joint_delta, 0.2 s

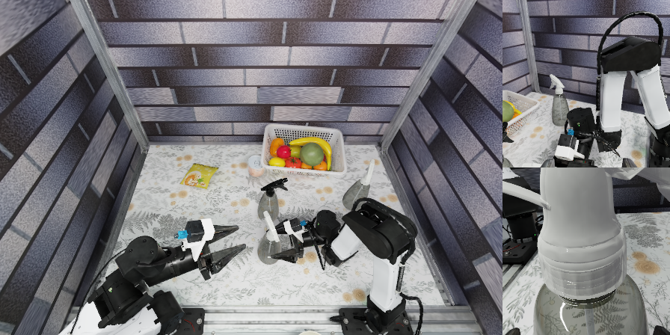R joints 31 114 25 78 -68 -5, 205 -8 97, -13 99 -8, 99 13 -7, 83. L joints -49 23 39 -16 20 0, 106 99 360, 37 -93 2, -93 -37 -1, 45. Camera -121 66 884, 63 0 -77, 0 -100 0

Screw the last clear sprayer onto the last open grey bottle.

R496498501515500495501 L500500500500500500501
